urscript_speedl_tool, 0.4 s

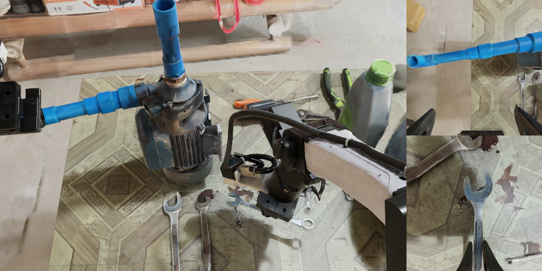R 124 717 372, -18 98 6, 39 1 92, 11. L -293 478 391, -1 90 43, 100 -3 8, 92. Camera 774, 0 79 61, 100 0 0

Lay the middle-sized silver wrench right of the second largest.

speedl(in_tool([0.018, -0.049, 0.002, -0.15, -0.04, 0.65]), a=5) # right
rq_move(255) # right
speedl(in_tool([0.000, 0.000, 0.000, 0.00, 0.00, 0.00]), a=5) # left
rq_move(0) # left
